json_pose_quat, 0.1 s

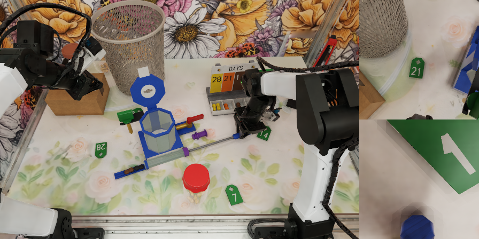R 339 -216 18, -6 17 -98, -95 -33 0, 18. L 360 226 252, 52 -41 -75, -70 -70 -10, 14. Camera -123 -23 721, 60 3 -80, 0 -100 -3
{"right": {"position": [0.339, -0.216, 0.018], "rotation": [0.052, -0.811, 0.579, 0.071], "gripper": 0.018}, "left": {"position": [0.360, 0.226, 0.252], "rotation": [0.092, 0.856, -0.374, 0.345], "gripper": 0.014}}

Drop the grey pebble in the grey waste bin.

{"right": {"position": [0.340, -0.245, 0.025], "rotation": [0.050, -0.821, 0.566, 0.058], "gripper": 0.002}, "left": {"position": [0.428, 0.226, 0.311], "rotation": [0.086, 0.855, -0.271, 0.433], "gripper": 0.011}}
